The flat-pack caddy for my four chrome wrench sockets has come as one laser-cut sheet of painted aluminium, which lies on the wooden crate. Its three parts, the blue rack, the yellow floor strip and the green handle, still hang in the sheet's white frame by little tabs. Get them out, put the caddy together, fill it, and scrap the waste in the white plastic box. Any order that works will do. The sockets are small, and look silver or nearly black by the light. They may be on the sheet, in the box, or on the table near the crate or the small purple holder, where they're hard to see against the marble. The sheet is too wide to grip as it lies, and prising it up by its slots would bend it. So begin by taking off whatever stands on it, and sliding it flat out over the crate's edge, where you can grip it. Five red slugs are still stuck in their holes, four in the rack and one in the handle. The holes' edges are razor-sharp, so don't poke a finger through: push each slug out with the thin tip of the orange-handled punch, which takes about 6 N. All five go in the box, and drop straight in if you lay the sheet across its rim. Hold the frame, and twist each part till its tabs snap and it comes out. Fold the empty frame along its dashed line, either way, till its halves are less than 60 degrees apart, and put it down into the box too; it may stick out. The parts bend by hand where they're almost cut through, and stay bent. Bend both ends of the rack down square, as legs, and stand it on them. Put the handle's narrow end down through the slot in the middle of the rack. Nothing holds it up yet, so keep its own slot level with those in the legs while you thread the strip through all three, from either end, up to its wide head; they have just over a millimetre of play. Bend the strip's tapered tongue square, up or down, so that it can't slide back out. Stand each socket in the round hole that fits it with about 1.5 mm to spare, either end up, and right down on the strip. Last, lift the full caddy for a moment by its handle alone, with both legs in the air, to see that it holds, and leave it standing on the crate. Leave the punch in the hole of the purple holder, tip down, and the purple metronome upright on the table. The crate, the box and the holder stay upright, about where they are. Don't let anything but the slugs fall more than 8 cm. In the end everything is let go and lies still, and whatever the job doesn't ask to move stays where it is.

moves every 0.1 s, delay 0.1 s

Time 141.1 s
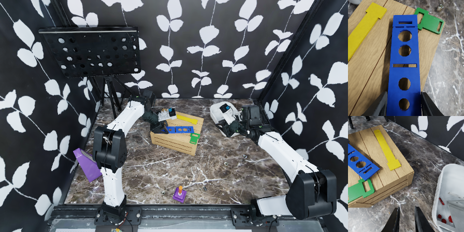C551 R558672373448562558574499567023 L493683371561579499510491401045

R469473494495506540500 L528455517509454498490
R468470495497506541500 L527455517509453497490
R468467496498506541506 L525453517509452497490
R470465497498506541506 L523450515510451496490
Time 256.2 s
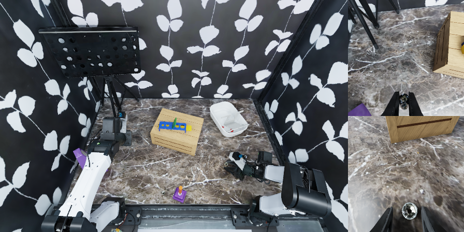C551 R572716337428554544554502584042 L444672357500571570600504495012

L500487505508498497500
L500487505508499498500
L499488504507499499500
L499489503505499499500
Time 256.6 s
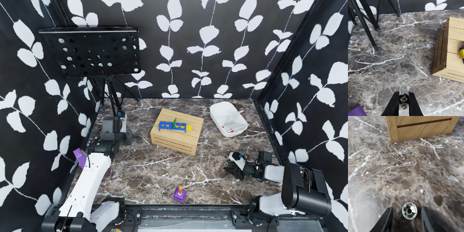C551 R572716337428554544554502584042 L444671358501569573600502497012

L499493501503499499500
L499497500
hold
hold
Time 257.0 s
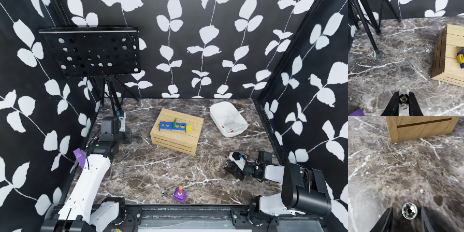C551 R572716337428554544554502584042 L444669359501566575600501498012

hold
hold
R501500501500500500485
R502500503500500500485
R502500503500500500477
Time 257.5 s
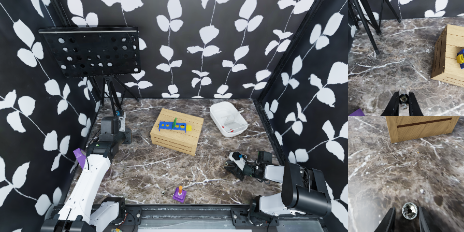C551 R572716337428554544554502584031 L444669359501566575600501498012

R502498503501500500484
R502497504502499500492
R502497504502499500494
R501497504502499500494
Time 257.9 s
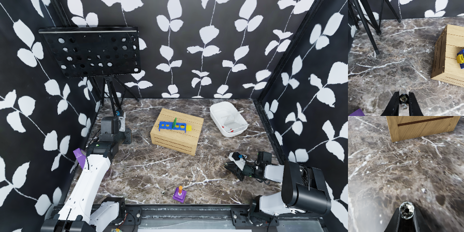C551 R572716336428554543553504584019 L444669359501566575600501498012

R502497504501500499494
R502497504501500499504
R502497503
R501488502
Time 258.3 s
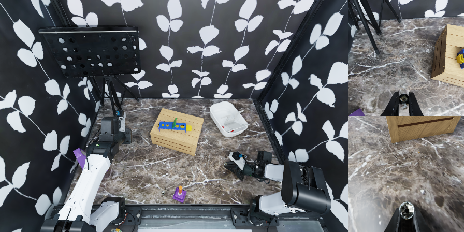C551 R572716337427554543553503585019 L444669359501566575600501498012

R501480500
R493461505500499499500
R484450509498497498500
R469450514495495497500
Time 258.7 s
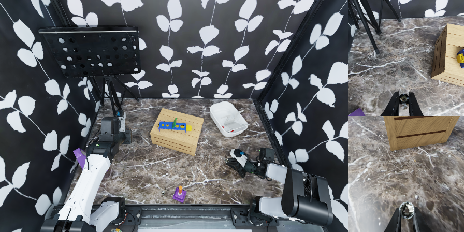C551 R572707340428553544551498586019 L444669359501566575600501498012

R460458517490495496500
R457467520487496495500
R459469525487498493500
R460469528488499492500
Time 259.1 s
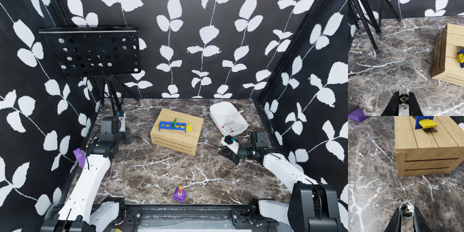C551 R559692345424555535540497592019 L444669358501566575600501498012

R460469528489499492500
R460469527490498492500
R460469527491498491500
R460469526491497491500
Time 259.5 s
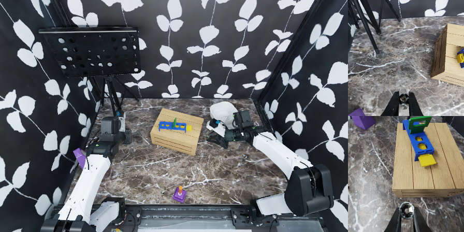C551 R541677357425562523530501595019 L444669359501566575600501498012

R459469525491496490500
R459472524491496490500
R459476522491496490500
R462497517491498492500
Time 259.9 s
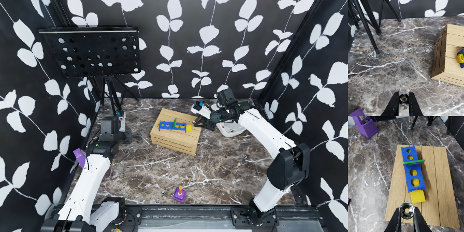C551 R525662368427567515521502598019 L444669359501566575600501498012

R464515514492501493500
R470530510492503494500
R472531513495504495500
R481527513498504497500
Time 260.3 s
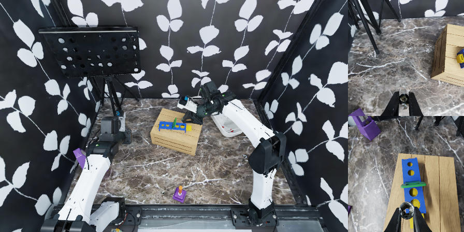C551 R513663372430571508517507598019 L444669359501566575600501498012

R488523514501504499500
R494513512503504500500
R496511510502504500500
R497507508502503499500
